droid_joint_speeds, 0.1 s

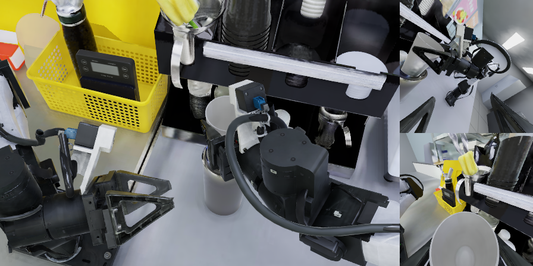R joints 71 55 31 12 30 6, 185 19 256, 74 65 -18, 66 -75 1, 65. L joints -135 12 14 9 -72 -36, 22 67 278, 46 -89 6, -63 -27 73, 91. Camera -212 -52 770, 57 16 -81, 28 -96 0

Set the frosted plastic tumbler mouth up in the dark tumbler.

[0.00, 0.07, -0.15, 0.19, 0.00, 0.00, 0.40, 0.00, 0.00, 0.00, 0.00, 0.00, 0.00, 0.00]
